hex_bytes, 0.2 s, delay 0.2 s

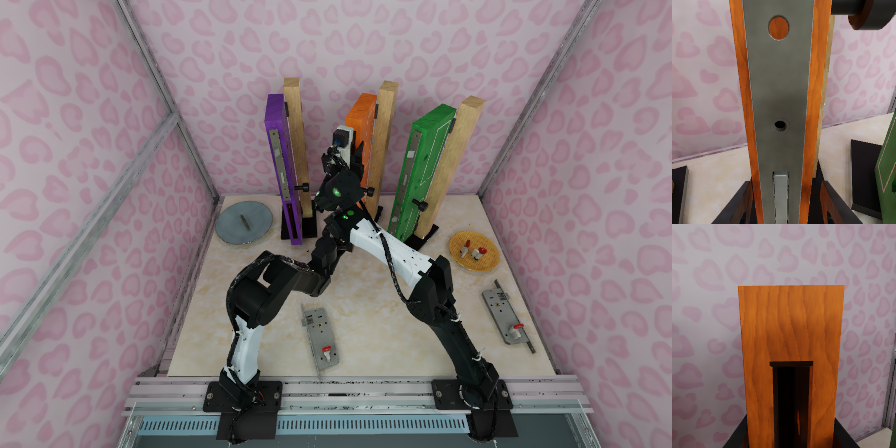R 46 435 616, 37 -23 90, 92 0 -38, 40. L 36 715 584, 37 -2 93, 93 -1 -37, 43. Camera 883, 0 78 63, 100 0 0

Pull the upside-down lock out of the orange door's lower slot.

800800800800800800FFF7FC7FF80180080080087E
